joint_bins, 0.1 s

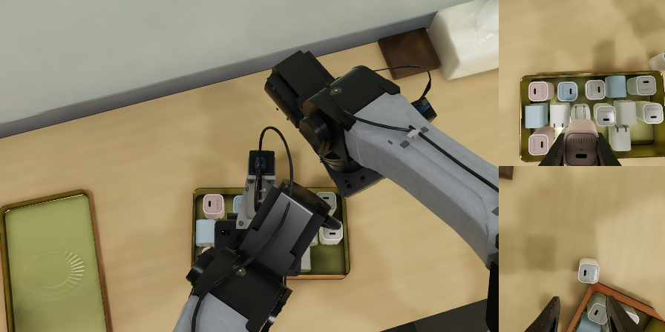R joints 20 104 78 -66 19 101, 319 -171 95, 8 -32 -94, -98 -17 -2, 47. L joints -50 89 58 -34 -15 -28, 266 -16 104, 46 -15 -87, -31 -95 0, 29. Camera 111 41 838, 31 -9 -95, -28 -96 0

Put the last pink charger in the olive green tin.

129 129 123 132 129 128 132 123 129 128 126 126 123 52
